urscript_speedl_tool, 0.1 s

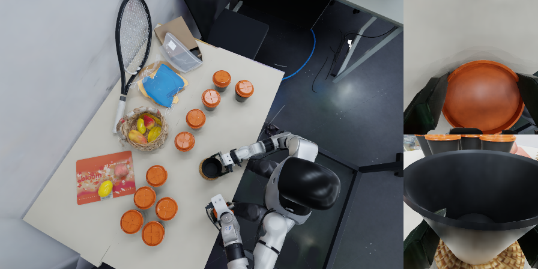R 43 918 88, -90 19 -39, -40 3 92, 68. L 85 936 -78, -13 95 27, 90 0 43, 71. Camera 955, 0 96 27, 100 0 0

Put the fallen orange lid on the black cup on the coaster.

speedl(in_tool([0.000, 0.000, 0.000, 0.00, 0.00, 0.00]), a=5) # right
rq_move(71) # right
speedl(in_tool([0.000, 0.000, 0.000, 0.00, 0.00, 0.00]), a=5) # left
rq_move(37) # left
